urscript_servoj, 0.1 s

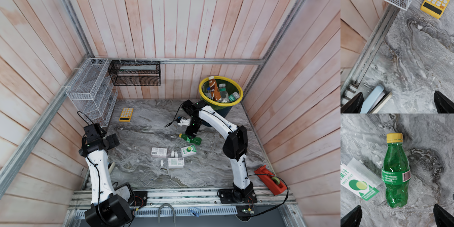R joints 34 125 118 -85 1 -29, 346 -80 121, -2 -3 -100, 89 -46 -1, 90. L joints 28 62 57 -54 1 1, 243 428 181, 48 23 -85, 45 -89 2, 90. Camera -110 87 895, 62 -2 -78, -3 -100 1
servoj([0.5939, 2.1763, 2.0609, -1.4903, 0.0135, -0.5119]) # right
rq_move(3) # right
servoj([0.4842, 1.0734, 1.0025, -0.9401, 0.0139, 0.0151]) # left
rq_move(2) # left

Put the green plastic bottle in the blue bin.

rq_move(0) # left
